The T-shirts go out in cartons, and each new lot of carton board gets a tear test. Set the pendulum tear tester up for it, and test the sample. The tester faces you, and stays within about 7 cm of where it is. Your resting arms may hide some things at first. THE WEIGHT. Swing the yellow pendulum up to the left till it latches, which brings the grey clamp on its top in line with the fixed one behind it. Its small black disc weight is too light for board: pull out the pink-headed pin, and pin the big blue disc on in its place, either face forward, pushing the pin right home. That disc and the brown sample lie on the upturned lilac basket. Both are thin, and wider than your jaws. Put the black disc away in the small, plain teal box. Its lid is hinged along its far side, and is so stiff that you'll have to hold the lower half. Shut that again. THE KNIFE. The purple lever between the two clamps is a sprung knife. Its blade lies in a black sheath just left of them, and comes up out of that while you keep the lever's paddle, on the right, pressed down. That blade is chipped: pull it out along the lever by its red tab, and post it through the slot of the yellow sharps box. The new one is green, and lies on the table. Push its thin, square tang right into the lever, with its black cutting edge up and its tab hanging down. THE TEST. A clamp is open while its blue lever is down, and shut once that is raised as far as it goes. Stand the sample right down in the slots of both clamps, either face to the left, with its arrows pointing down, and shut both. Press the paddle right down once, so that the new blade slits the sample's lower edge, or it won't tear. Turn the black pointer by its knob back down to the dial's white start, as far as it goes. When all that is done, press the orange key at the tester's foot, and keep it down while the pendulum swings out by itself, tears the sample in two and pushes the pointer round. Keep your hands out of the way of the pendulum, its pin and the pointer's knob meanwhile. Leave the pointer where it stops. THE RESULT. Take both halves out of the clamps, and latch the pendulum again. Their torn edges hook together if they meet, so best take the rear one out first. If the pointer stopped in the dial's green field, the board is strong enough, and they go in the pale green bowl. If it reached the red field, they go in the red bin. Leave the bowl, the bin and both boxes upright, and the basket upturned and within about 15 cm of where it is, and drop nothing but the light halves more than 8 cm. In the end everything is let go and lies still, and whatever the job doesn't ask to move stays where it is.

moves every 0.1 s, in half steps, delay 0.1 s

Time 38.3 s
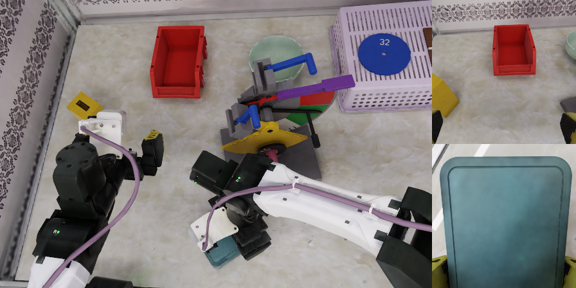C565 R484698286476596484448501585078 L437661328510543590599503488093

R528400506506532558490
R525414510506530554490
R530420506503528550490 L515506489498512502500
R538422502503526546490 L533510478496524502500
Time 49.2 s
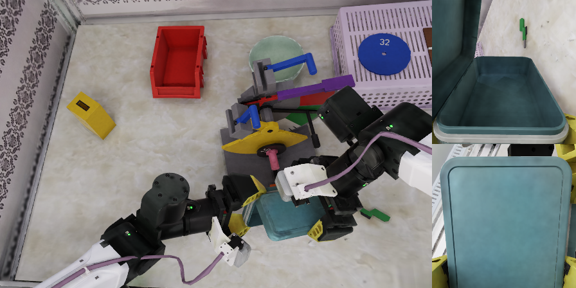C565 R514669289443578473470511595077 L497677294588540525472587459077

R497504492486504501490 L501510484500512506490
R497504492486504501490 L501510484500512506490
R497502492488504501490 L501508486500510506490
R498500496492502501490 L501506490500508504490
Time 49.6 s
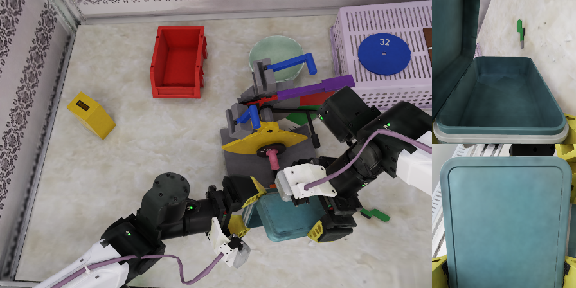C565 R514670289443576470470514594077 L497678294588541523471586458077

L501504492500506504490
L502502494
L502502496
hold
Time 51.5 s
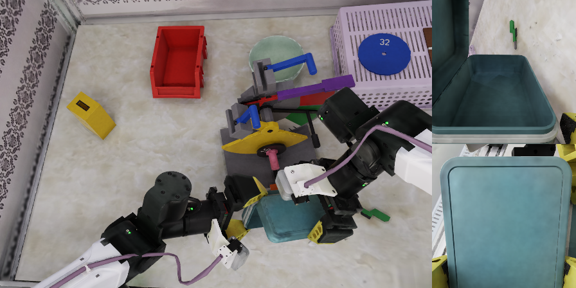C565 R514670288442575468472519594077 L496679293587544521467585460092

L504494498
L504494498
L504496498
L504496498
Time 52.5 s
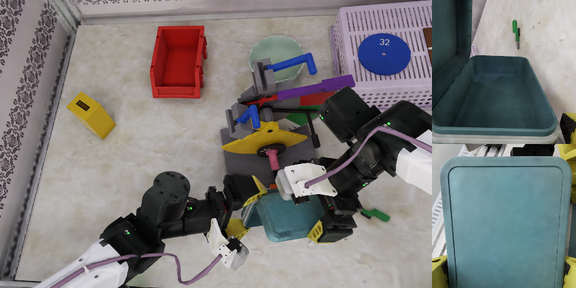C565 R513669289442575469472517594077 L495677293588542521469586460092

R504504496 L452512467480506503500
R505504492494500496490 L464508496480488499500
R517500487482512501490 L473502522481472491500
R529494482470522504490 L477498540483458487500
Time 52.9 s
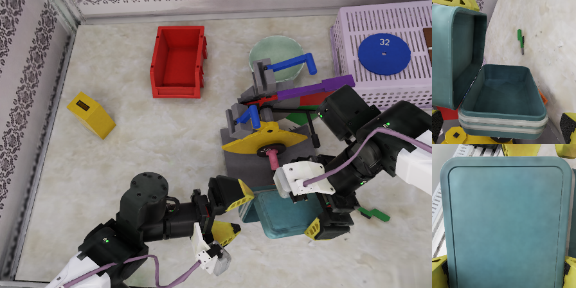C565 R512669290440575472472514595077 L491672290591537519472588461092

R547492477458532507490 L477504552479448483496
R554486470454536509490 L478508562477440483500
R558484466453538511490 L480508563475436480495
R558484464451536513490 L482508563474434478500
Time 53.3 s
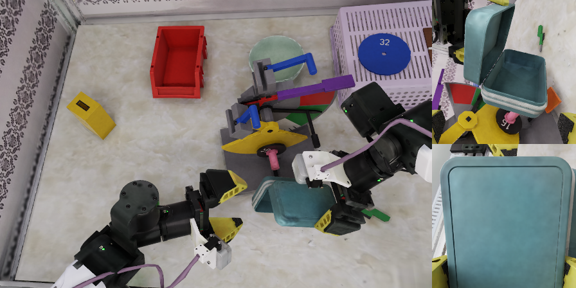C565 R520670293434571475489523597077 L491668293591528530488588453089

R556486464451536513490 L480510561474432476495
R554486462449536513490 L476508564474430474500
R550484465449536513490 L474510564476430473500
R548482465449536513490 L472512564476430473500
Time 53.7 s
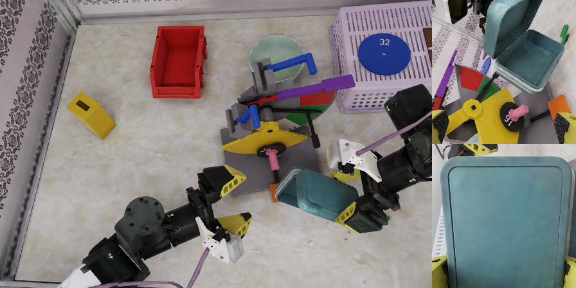C565 R530670294426565481508536593077 L492665296587520544509583445084

R544482469449538515490 L470514560476430471495
R540484471447538515490 L470516558474430472495
R534484476447538517490 L466516558474428470489
R531482480447540517490 L464514558476428468491
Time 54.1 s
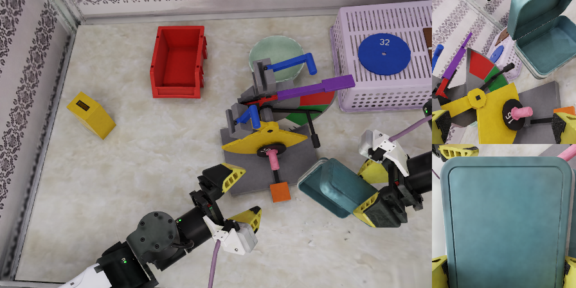C565 R539671296421560489526550583077 L494665299580515559530575441077

R529484484447540519490 L464514556476428466495
R527484488445542520490 L463518552476430466500
R524486496447542521490 L463520551476428466500
R520488501447544521490 L465516550478428463500
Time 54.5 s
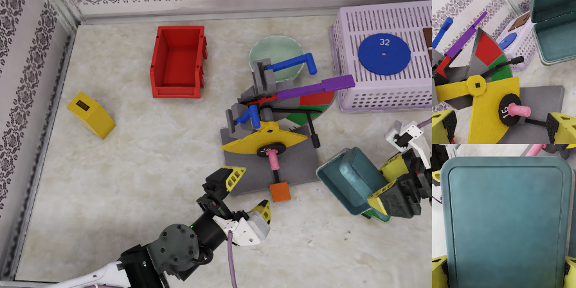C565 R547671300417556499540561568077 L496668301568514572551563441071

R518490503447544523490 L469516548480428463500
R518492507447544523490 L473512546479428461500
R521492511450544525490 L473520542480428465493
R521494513452544525490 L470532538480428469493
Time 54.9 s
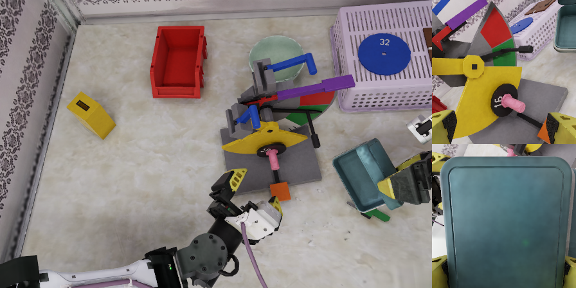C565 R552670303415553509550573546077 L498672303552516584570548447069

R512496499463528520490 L466542534482430475493
R503498488477512516490 L464554532481430479500
R495496480483504513490 L460560529481430483495
R491496481485502513490 L458564527483430487500
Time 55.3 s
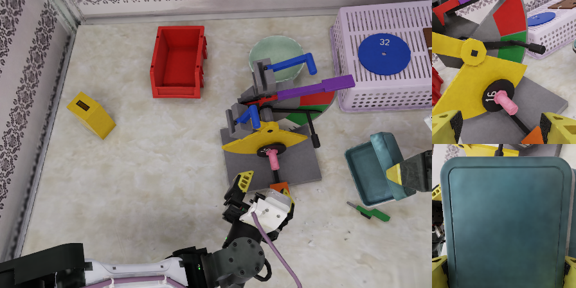C565 R556671306416551517554578531077 L502676306536520591586530459060

R491496479485500513490 L451568521483432491495
R489496479485500513490 L445572520486432493500
R489496479485500513490 L441568516486432495489
R489496479485500513490 L437564514488432497490
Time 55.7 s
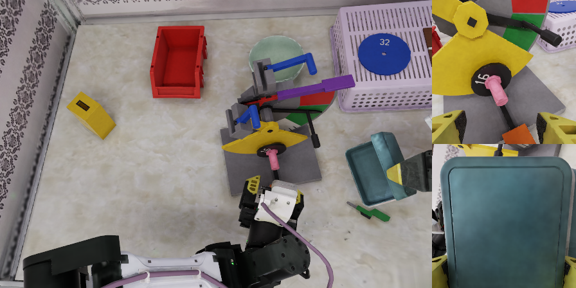C565 R556671306416551517554578531077 L505683307518529594597512477053

R491496481485500513490 L437558512488432499495
R491496483487500511490 L435552510488434501500
R493496486491500509490 L443538512497448508500
R495496488494500504490 L449524513503464514500
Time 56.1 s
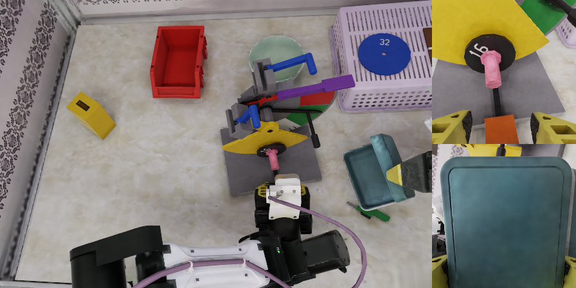C565 R556671304414548515551582527077 L508691308500541591600496501046

R498498494 L453516515507476520500
L461510519509484521500
L467506520510486523500
L469506520510488523500
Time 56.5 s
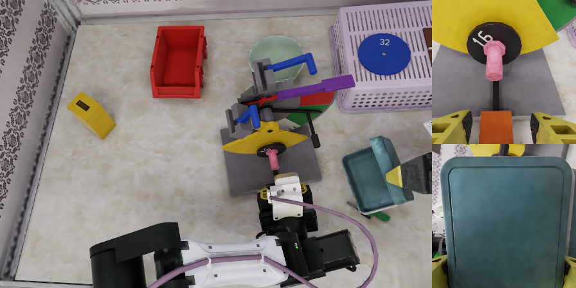C565 R555670303413547514549583525077 L509693308495544590599492509046

L471506522510488523500
L471508520510490525500
L471508520510490525500
L465508520510490527500
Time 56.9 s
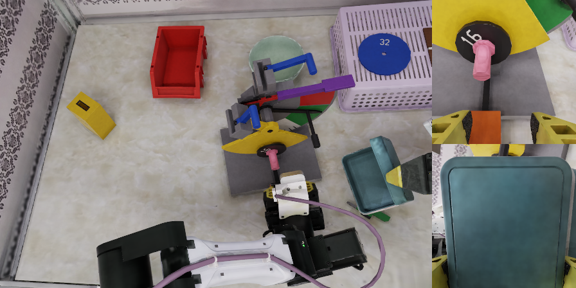C565 R555670303413547514549584525077 L512692309496545589599489510046

L459508519510490527500
L453508519510490527500
L453508517510490529500
L453508517512490529500
L453508519512490529500
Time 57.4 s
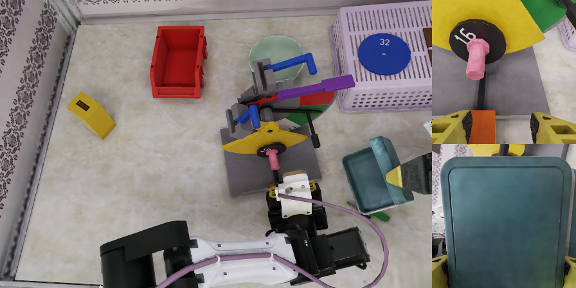C565 R555670303413547514549584525077 L513693309496545589599489510046

L455502517512490525500
L461494515511492521500
L473488510511494515500
L482488505511496511500
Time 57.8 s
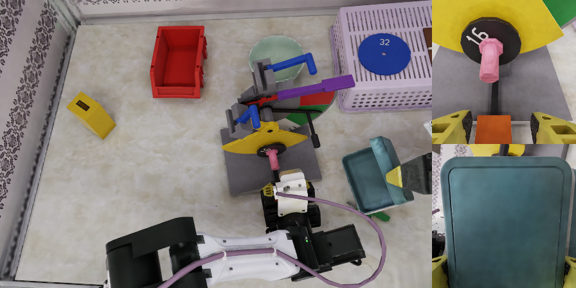C565 R555670303413547514549584525077 L509695310490544589599497513046

L488492503506498506500
L494496502
hold
hold
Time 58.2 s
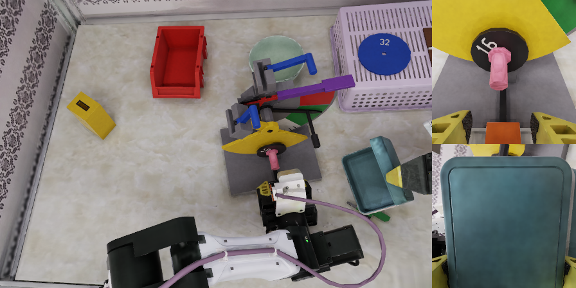C565 R555670303413547514549584525077 L507693311487540591599501514046

hold
hold
L503498516
L508494532500502498500
L507492542
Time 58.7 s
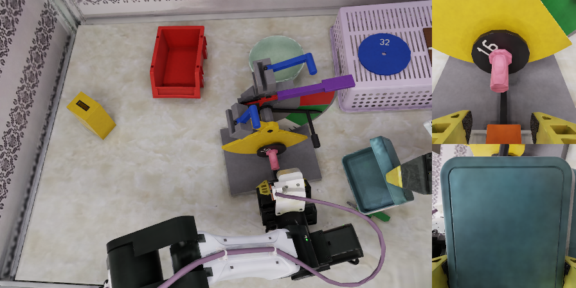C565 R555670303413547514549583525077 L507693312486540591599501514046

L507492542
L510494525498506496500
L513492521498506494488
L515490519497508492488
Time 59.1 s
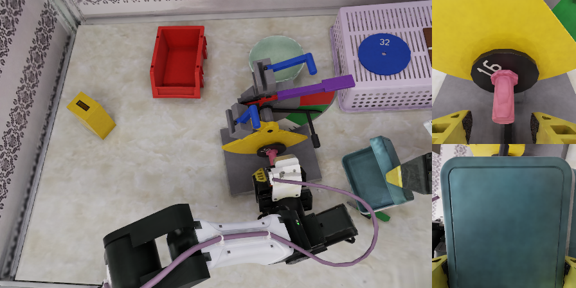C565 R555670303413547514549583525077 L505693319484538591599503516043

L513492519497506492494
L509494515497504492500
L509492513497504490500
L507494510495504490500
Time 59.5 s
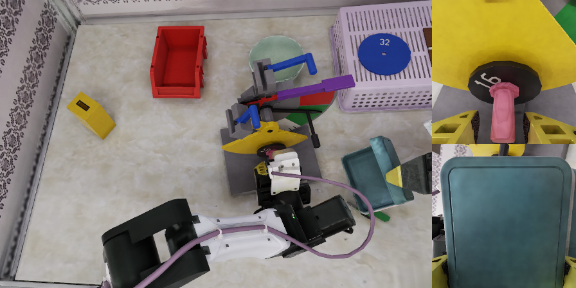C565 R555670303413547514549583525077 L504693322483538591599504516034

L503496510495502492500
L503494510495502492500
L506492506495504490500
L510494501495506490500
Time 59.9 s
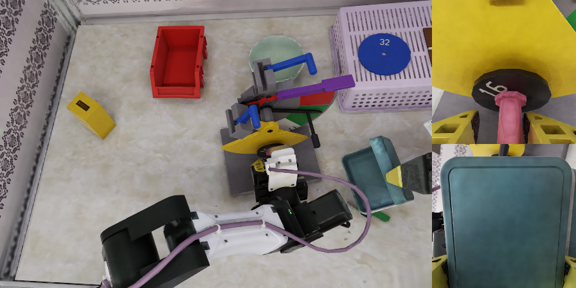C565 R555670303413547514549583525077 L502694324481538591598505518034

L514492499497506490500
L516490497497506490500
L516490499497506488500
L516490499497506490500
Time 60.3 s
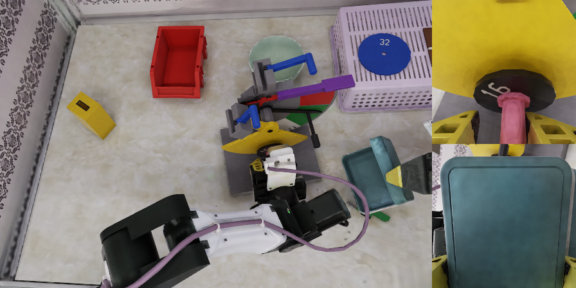C565 R555670303413547514549583525077 L502694324481538591598505518034

L514490497497504490500
L512492499497504492500
L508496497
L506498498
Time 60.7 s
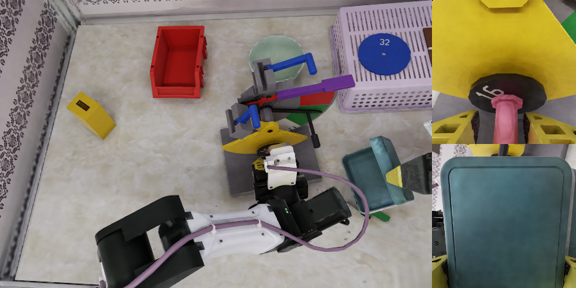C565 R555670303413547514549583525077 L504693324484539591599501516034

hold
hold
L498502500500500502473
L498500500500500502473
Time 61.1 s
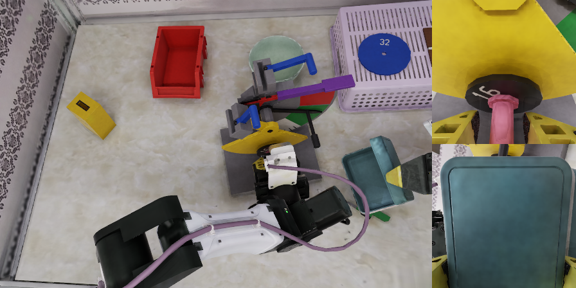C565 R555670303413547514549583525077 L504693324485540590599500516027

L498500500500500502487
L498500500500498502493
L498500500500498502493
L498500500500498502493
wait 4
L484494499502500498490
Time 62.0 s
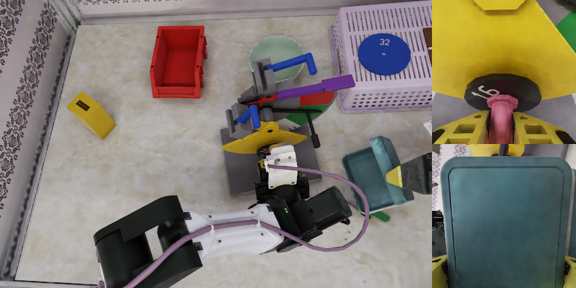C565 R555670303413547514549583525077 L504693324485540590599500516015

L470490498502502496490
L449486491502504498490
L437480490500502500490
L441474492498502502490
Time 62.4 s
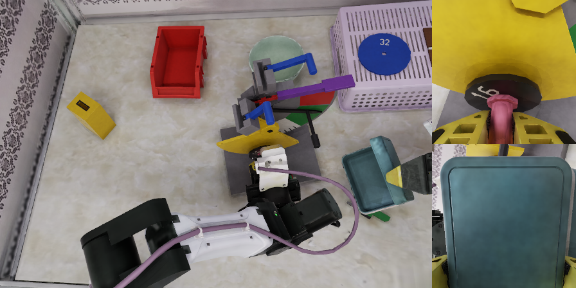C565 R555670303413547514549583525077 L498692322485540590599501515015

L451474493498502504490
L456476495498502506490
L466482496501502508490
L462468498504498502490
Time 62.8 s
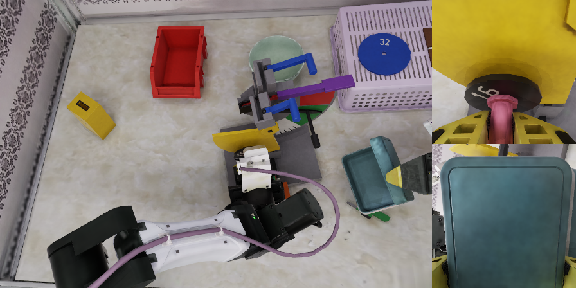C565 R555670303413547514549583525077 L492689321486542590599502514015

L458456501506496498490
L464460500506496496490
L474472504506498498490
L484482505508498501490
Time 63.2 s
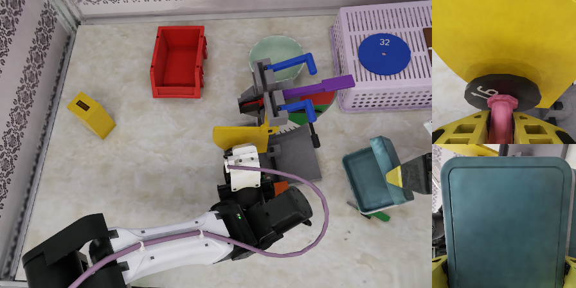C565 R555670303413547514549583525077 L488685320487543589599500514015

L484482505508496503490
L484482505508496501490
L484482505508496501490
L484484505508494501490
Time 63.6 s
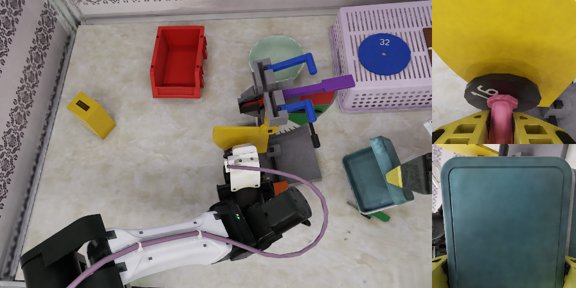C565 R555670303413547514549583525077 L488685320488544589599501513015

L484484507510494501490
L484484507510494501490
L486484507510494501490
L486484507508492503490
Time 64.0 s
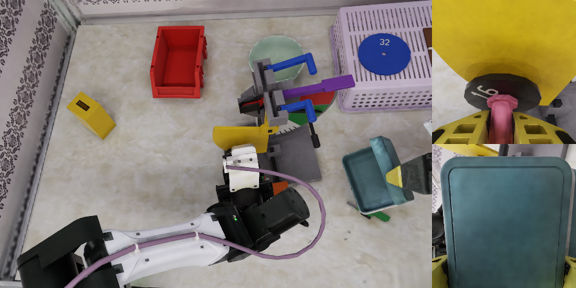C565 R555670303413547514549583525077 L488685320489544589599500512015

L486484507508492503490
L486484507508492503490
L492486507510492499490
L494490506510490497490
L498494506510490499490
L502500504510490499490
L502498504510490501490
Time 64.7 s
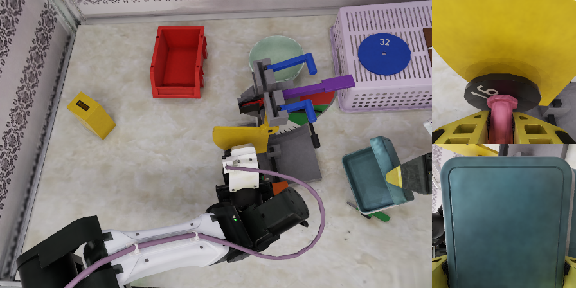C565 R555670303413547514549583525077 L488685320489544589599499512015

L504502504508492503490
L510506503506494506490
L512508503506494506490
L512508503506496506490
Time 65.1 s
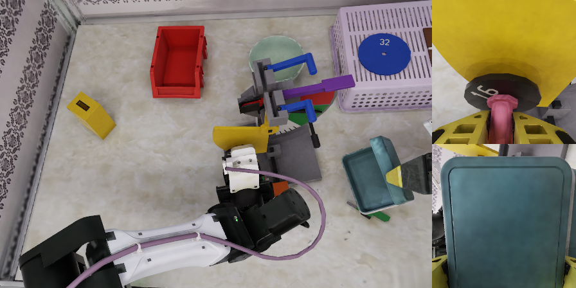C565 R555670303413547514549583525077 L488685320488542590599499514015

L510506503504496504490
L510506503
L510508503
L510506503
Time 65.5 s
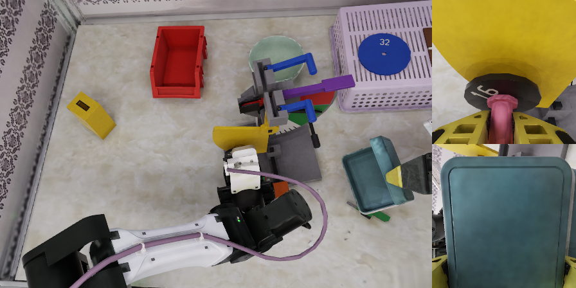C565 R555670303413547514549583525077 L488685320487541590599500515015

L510506501
L510504499
L510504497
L508504497
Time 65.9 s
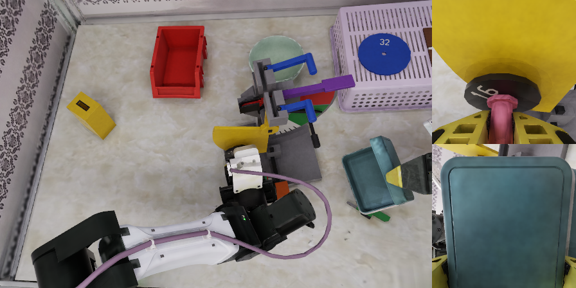C565 R555670303413547514549583525077 L488685321484539591599501517015

L506504498
L506504498
L506504500
L506504500
L506504498
L504504498
L504504498
L504504498
L504504498
L504504498
L504504498
L504504498
L504504498
L504504498
L504504498
L502504500
L502502500
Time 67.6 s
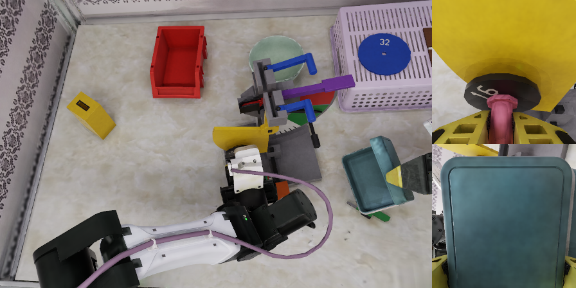C565 R555670303413547514549583525077 L488686320484539591599501517015

hold
hold
hold
hold
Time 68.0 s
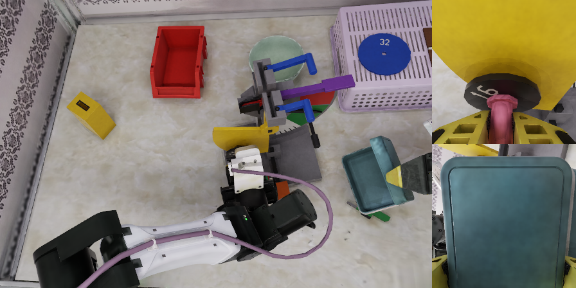C565 R555670303413547514549583525077 L489686320484540590599501517015

hold
L500500494
L501500486
L503500480
L501498478
L499496480
L499496478
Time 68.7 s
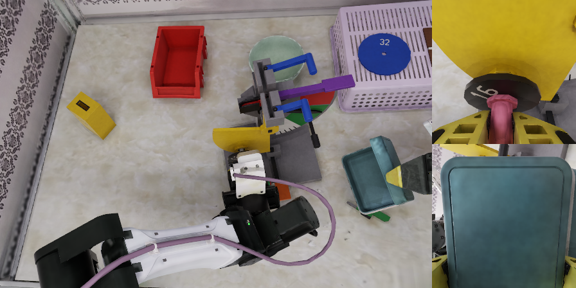C565 R555670303413547514549583525077 L490687318486541590599501515015

L495496478
L495496478
L493496484504496500490
L491494487504494502490
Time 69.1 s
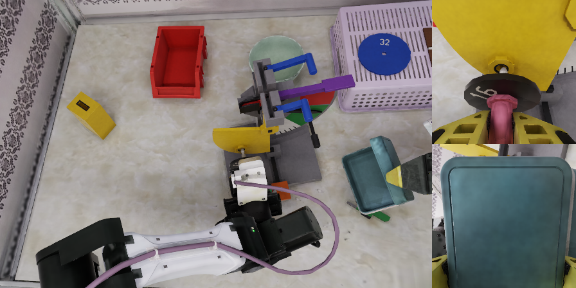C565 R555670303413547514549583525077 L491686314487541590599499515015

L487496487504494504490
L487496489504494506490
L486496493504494506490
L484496497505494508490
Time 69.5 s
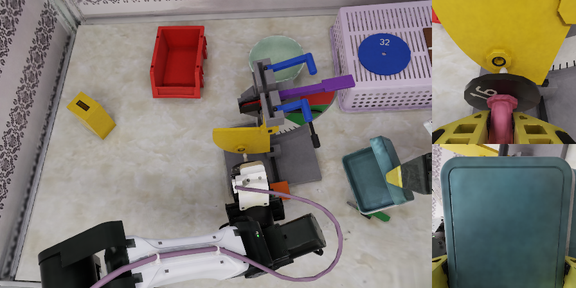C565 R555670303413547514549583525077 L492686312487542590599497515015

L484494501507496508490
L484496501507496508490
L486496501507496508490
L486498501504498506490
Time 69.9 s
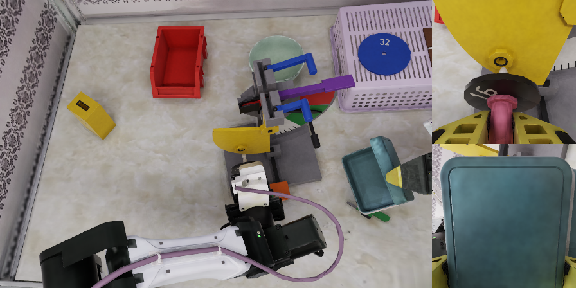C565 R555670303413547514549583525077 L491686312486541590599498516015

L490498499502498506490
L492500499
L494500498
hold
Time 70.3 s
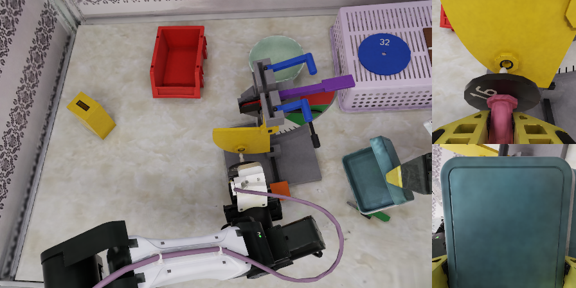C565 R555670303413547514549583525077 L490686312484540590598500517015

hold
hold
hold
L499500482498504500490
L498500464496508502490
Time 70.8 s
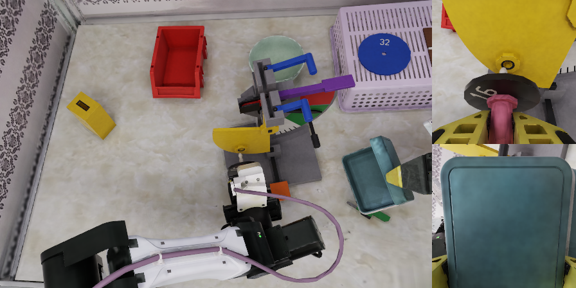C565 R555670303413547514549583525077 L490686312484539590598500517015

L515486459494524504490
L526474464494536504490
L524458466492546505490
L532450464492552503490
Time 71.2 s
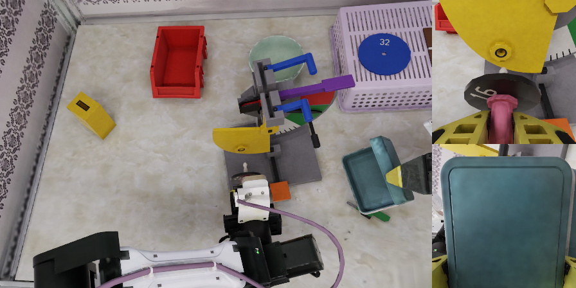C565 R555670303413547514549583525077 L491684306492540591600506506015

L531452456490556503490
L529456450488560505490
L525460446486562505490
L524460444486564505490
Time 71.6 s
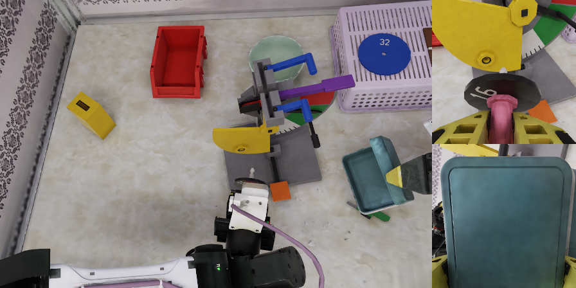C565 R555670303413547514549583525077 L492676299513542590598508482015

R473492486493502512490 L524464442486564505490
R448482473483506523490 L522468440486562507490
R446480473484506525490 L519482451488552507490
R434476478486504527490 L517484449488552507490
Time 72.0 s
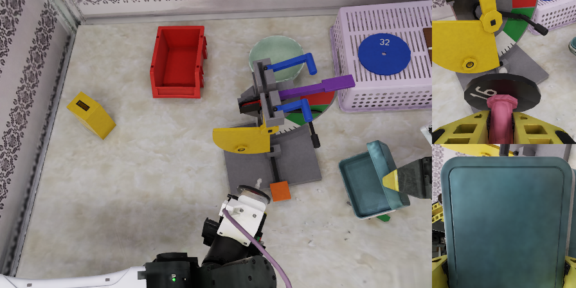C565 R552670300412545513547586521077 L493668292534546582590509458015

R433478486486504529490 L516480443486556505490
R418474497486502531490 L522472444488554497490
R413464518486502533490 L529464452489550491490
R436464530492504527490 L532474464491538491490
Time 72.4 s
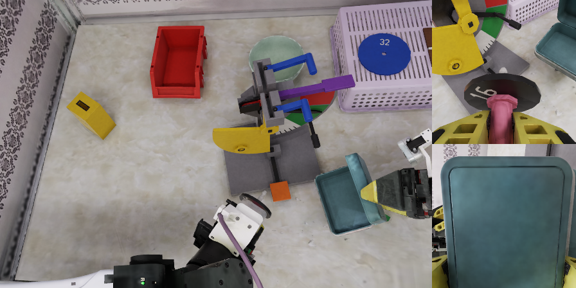C565 R541669295408537510538592512077 L493665287548550572580509441015

R437458544498504526490 L538474473493532486490
R431454549502502526490 L543468483495528480490
R433454542505500522490 L543462487496526476490
R435476520505492516490 L550462499498520472490
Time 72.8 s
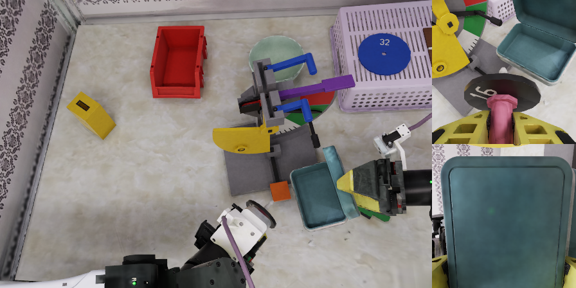C565 R531667298405529508529596505077 L495665284554553565573508432015

R444500506505490510490 L550464505500516470490
R447526491500488504490 L551470509500514470490
R464524496502492500490 L544476503500514474490
R479510509508498499490 L547486509500512476490
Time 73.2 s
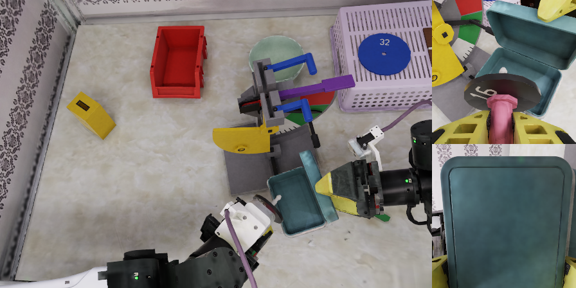C565 R522668295403524501524597502077 L498663286558550564572505431015

R489498519512502501490 L547490513500510476490
R491498519512502501490 L545492513501510478490
R493500518510502501490 L537490508499510480490
R495502516510502499490 L530484504499510482490
